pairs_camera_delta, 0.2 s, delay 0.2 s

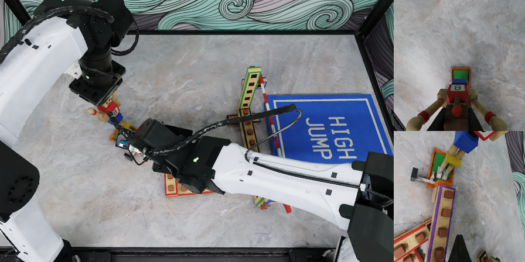R -78 23 654, -32 -20 93, 26 -96 -12, 0. L -218 -78 630, -23 37 90, 47 -77 43, 26. Camera 717, 0 -45 -89

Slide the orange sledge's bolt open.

R: position x=-56 y=+23 z=+11 rotation rx=+7.3 ry=-2.0 rz=-8.0 | L: position x=+0 y=-4 z=-10 rotation rx=+2.2 ry=-0.1 rz=-0.5 grip=-14
